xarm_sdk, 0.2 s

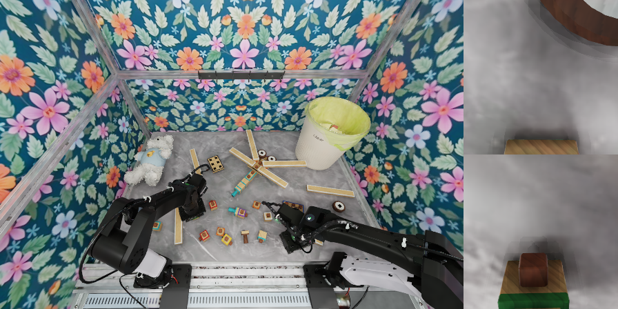R 102 -179 45, -4 -1 -100, 31 -95 0, 57. L 223 223 13, 0 0 -100, 39 -92 0, 31. Camera -46 62 799, 62 0 -78, 0 -100 0
right.set_servo_cartesian([102.2, -178.7, 44.8, 179.9, 2.4, 18.3])
right.set_gripper_position(536)
left.set_servo_cartesian([222.7, 223.3, 13.2, -180.0, 0.0, 23.0])
left.set_gripper_position(287)

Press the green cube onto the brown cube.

right.set_servo_cartesian([105.0, -175.0, 32.0, 180.7, 1.6, 17.9])
right.set_gripper_position(541)
left.set_servo_cartesian([222.7, 223.2, 13.3, -180.0, 0.0, 23.0])
left.set_gripper_position(0)
